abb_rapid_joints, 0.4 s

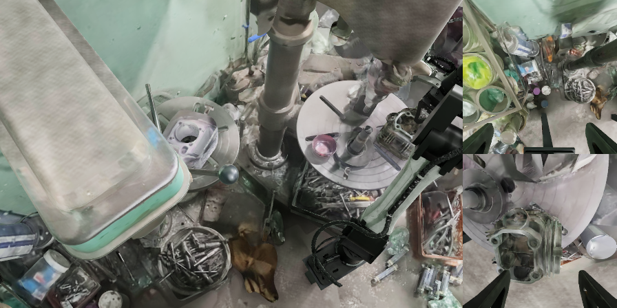R joints -65 123 113 -89 -9 -83, 186 -643 100, 7 20 -98, 31 -94 -17, 73. L joints 13 77 98 -84 6 11, 272 356 284, 46 0 -89, 1 -100 1, 94. Camera -11 18 947, 36 -20 -91, -49 -87 0
T_ROB_R: MoveAbsJ [-64.7,123.0,113.2,-88.6,-8.7,-83.0], vmax, fine, tool0;
T_ROB_R: g_MoveTo 72.5;
T_ROB_L: MoveAbsJ [13.2,76.7,97.8,-84.3,6.2,11.2], vmax, fine, tool0;
T_ROB_L: g_MoveTo 94.0;

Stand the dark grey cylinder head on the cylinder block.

T_ROB_R: MoveAbsJ [-64.7,122.8,113.1,-86.8,-8.6,-82.9], vmax, fine, tool0;
